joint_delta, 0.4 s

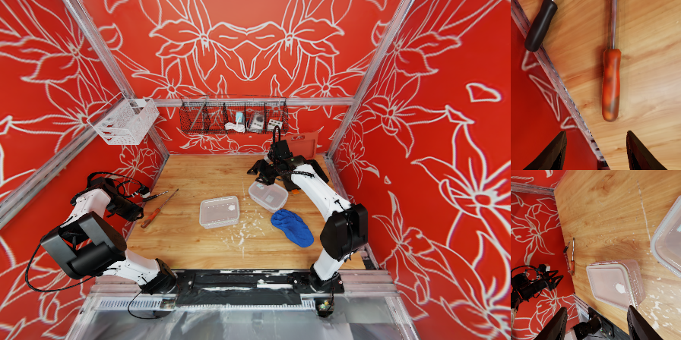R joints 23 100 92 -43 -36 51, 378 -45 231, 25 73 -64, -16 -62 -77, 53. L joints 41 94 72 -57 1 65, 259 511 99, 16 9 -98, -42 -90 -15, 57. Camera -61 -56 790, 65 0 -76, 0 -100 -1

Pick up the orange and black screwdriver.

R507502501492474499501 L505536511457487508499
